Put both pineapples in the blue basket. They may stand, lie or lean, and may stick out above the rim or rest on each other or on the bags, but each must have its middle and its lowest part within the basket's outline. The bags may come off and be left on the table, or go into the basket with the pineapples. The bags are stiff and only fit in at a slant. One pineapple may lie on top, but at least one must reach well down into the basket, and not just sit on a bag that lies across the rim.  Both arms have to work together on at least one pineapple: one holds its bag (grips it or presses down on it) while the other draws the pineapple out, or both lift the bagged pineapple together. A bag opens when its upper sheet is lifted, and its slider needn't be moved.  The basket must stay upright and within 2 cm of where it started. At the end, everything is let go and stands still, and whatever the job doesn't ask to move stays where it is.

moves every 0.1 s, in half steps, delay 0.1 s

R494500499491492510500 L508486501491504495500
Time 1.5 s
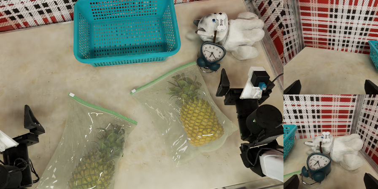C571 R571653322503510599600497498094 L408651293470501595595493530095

R488502498481482519500 L517474503482508489500
R482498499474476529500 L523460504475510484500
R474492500471470535500 L528466508468512481500
R467504499466466538500 L534504507456516477500
R465516494462464539500 L537530504445516475500
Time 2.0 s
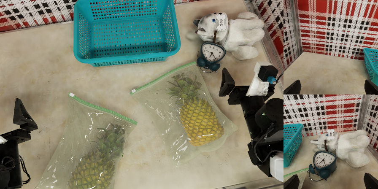C571 R571651323492519598599509506094 L409637294473503596596489527095

R462518490460464539500 L541536501445516475500
R460512488462464539500 L544526499451516476500
R460504488464464538500 L548524496456516477500
R462498488466464540500 L552526496458514479500
R461498486466464540500 L556524495462514480500
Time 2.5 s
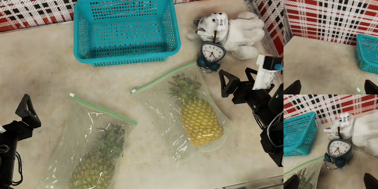C571 R567654323469535588592533519094 L416637296483529594596483523095

R461500486464462540500 L556522495464512480500
R459506484462462541500 L552526497464512480500
R461504484462462541500 L552526497464510480500
R461500482464462540500 L554524497467510481500
R462496480464464540500 L556520497468510481500
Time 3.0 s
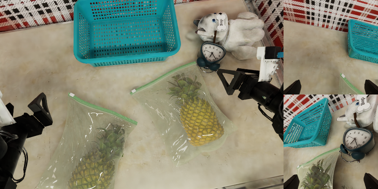C571 R562654322445542573578557526094 L426639297494547588595477519095

R462494480466464540500 L554516497468510481500
R464494480466464540500 L552514496468510481500
R466506479466464540500 L552514496468510481500
R470516479466464540500 L554514493468510481500
R470532479470466537500 L556516493468510481500
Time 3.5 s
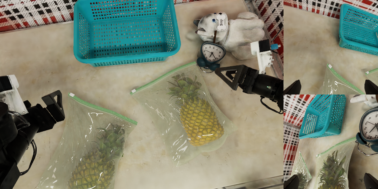C571 R558656322425540552558578524094 L436640298504560580594470517095

R470542481473468535500 L556514493468510481500
R463550486481474530500 L556514493468510481500
R460552492488478526500 L556512493468510481500
R450544502495484519500 L555512491467510481500
R439534510500488514500 L555512489467510481500
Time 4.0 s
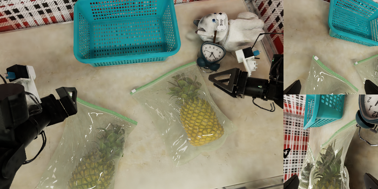C571 R553669320413534535541590515094 L446641300516571569592464517095

R433514513504492510500 L555512489467510481500
R436500519503496508500 L555512487467510481500
R450478518505498507500 L557512487467510481500
R460466515507498505500 L557512487467510481500
R478446500509496503500 L556512485467512481500
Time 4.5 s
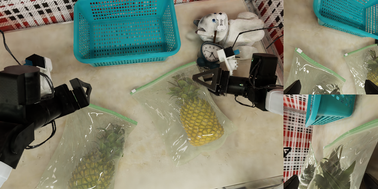C571 R541671323410530531536591519094 L456642302527578556589457517095

R488424488512492502500 L556510485467512481500
R500402476520490501500 L552510483467510481500
R505392467524488500500 L550508484467510483500
R504404465522486500500 L541508481471508486500
R509412456522486498500 L540508481471508486500
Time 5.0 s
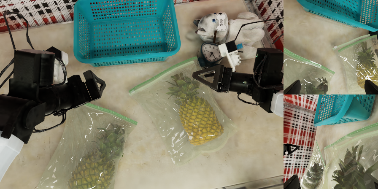C571 R540659320409528530536589527094 L465642304538582543585451519095

R512414449522488498500 L541510479471508486500
R512420447520488499500 L538508482473508486500
R515418441522490498500 L541510481471508486500
R516420437522490496500 L543510481471508486500
R516428439520492497500 L542508483474508488500
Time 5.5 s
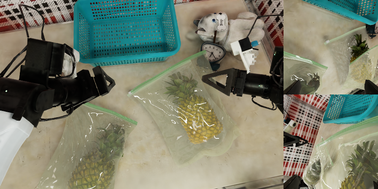C571 R543646313409528530538584538094 L471643304545583532583447521095

R517428430522492496500 L550512482474508488500
R518432424522492496500 L556516483474506488500
R516436426520494497500 L554516485476506490500
R518438422520492497500 L564524485476506490500
R519440416520492497500 L571528488478504491500
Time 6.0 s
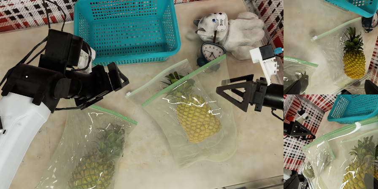C571 R548635302411530534544576548094 L481645305551583523580445522095

R519446420518492499500 L571528490481504493500
R506458436512492502500 L578530493483502493500
R493468457507490505500 L579530499485500492500
R489476471503490508500 L584532503487500494500
R491476481503492508500 L561524500489500496500
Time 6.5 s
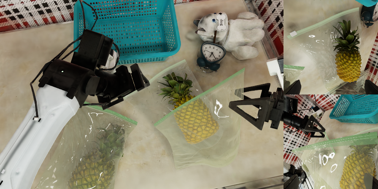C571 R553630293412531536547570554094 L495651305554583515579444523095

R491476485503494508500 L561526502489500496500
R490476487504496510500 L565528503489498496500
R492480491503496508500 L572530508489498496500
R495484493503498506500 L559532502489498498500
R497488496 L552530496489500498500
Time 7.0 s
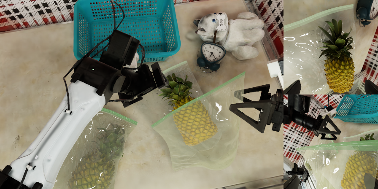C571 R552629292411529534544571556094 L509656308556582513578442524095

R498492498 L542524497490498500500
R500496500 L539520502492498499500
L533520503492498499500
L528524495490500502500
L523522494490500502500
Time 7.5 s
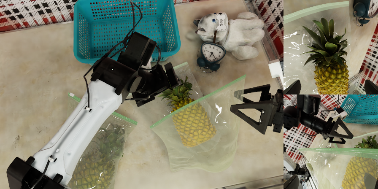C571 R551627291410527534543571556094 L517659309558581512577441525095

L519520493490500502500
L516520489490498504500
L516522489490500504500
L516524489490500504500
L511522490490500504500
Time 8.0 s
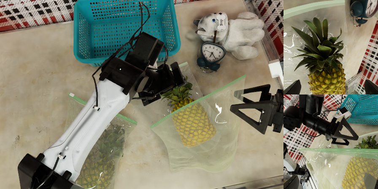C571 R551627291410527534543570557094 L521660310559580512576440524095

L502522488488498504500
L498518488491498506500
L498516488491500506500
L498516488491500506500
L498516488491500506500
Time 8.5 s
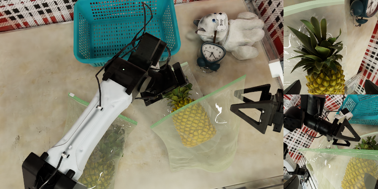C571 R551627291410527534543570557094 L522660310559580511576440525095

L496516488492500503500
L496514490494500503500
L499508494
L499508494
L499506496
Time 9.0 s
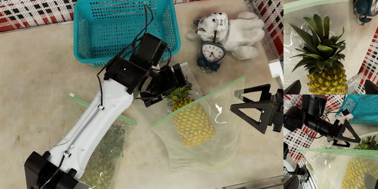C571 R551627291410527534543570557094 L522662309558581509577442526095

L497506496
L498504498
hold
L500496502
L501494504
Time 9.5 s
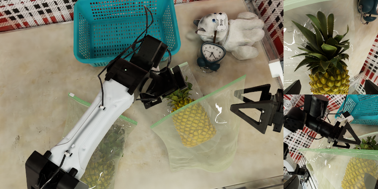C571 R551627291410527534543570557094 L522663308557582508578443527095

L503494504
L503494504
L503494504
L501494504
L501494504
L500494502
L500494502
L500494502
L500496502
L500496500
L511524504500494500500
L519550507500490500500
L519554507498490500500
L523558506500490502493
L526554512502492500493
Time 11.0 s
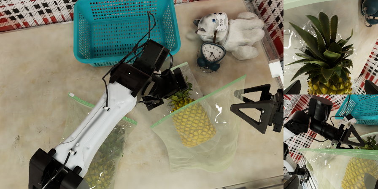C571 R551627291410527534543570557094 L524668309557581510576443530093

L524562512500492502500
L517560507499494504500
L515556506497494505492
L513546504499496504491
L513540504499496504495
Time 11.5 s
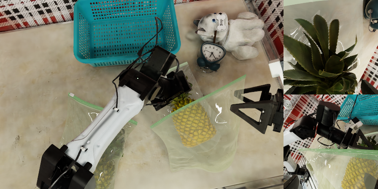C571 R551627291410527534543570557094 L529674310558581512575442531082

L511538504
L511534504
L511530506
L513526508
L511522506
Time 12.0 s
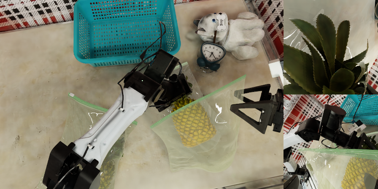C571 R551627291410527534543570557094 L531679310557581512575443532080

L509518505
L505516503
L503514504
L500514502
L500516502
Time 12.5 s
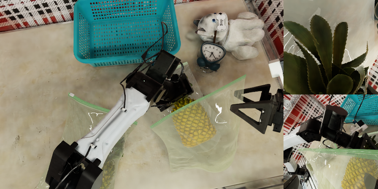C571 R551627291410528534543570557094 L532680311557581512575442532080

L500514502
L502510500
L502504500
hold
L500496500
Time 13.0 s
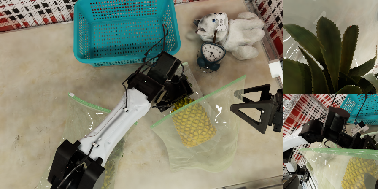C571 R551627291410528534543570557094 L532682311556582512576444533080

L498496500
hold
L498498500500500498460
L498496500500500498460
L500498500500500498460
L500498498500502500460
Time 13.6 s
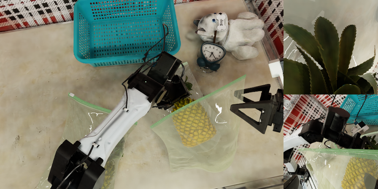C571 R551627291410528534543570557094 L532682311556582513576443533052

L500498498500502500460
L500498498500502500460
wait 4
L492472503507500503490
L485444509515500506490
L472420517524500508490
L461394523531500513490
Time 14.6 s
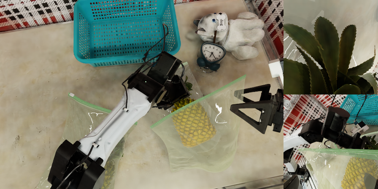C571 R551627291410528534543570557094 L531681311555582513576444532052

L467396522530500509490
L464390526532500509490
L457388533536500510490
L457398531534498509490
L452388538538498510490
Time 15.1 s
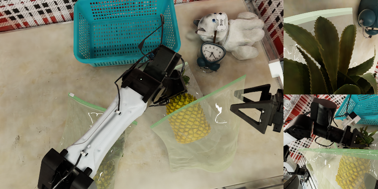C571 R551627291410528534543570557094 L526670314549584524581446522052

L448382541540498510490
L449390537538498512490
L450388539540498512490
L450382541543498513490
L454384540542498511490
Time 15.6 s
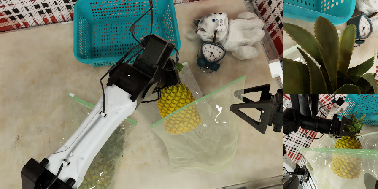C571 R551627291410528534543570557094 L519658320543582539585449511052

R522498509503508493500 L455374544546496511490
R542498519504518489500 L453364546548496510490
R550498522508522487500 L459362545548496508490
R548488508508518487500 L459354549550498508490
R543478491510514486500 L457352550552496510490
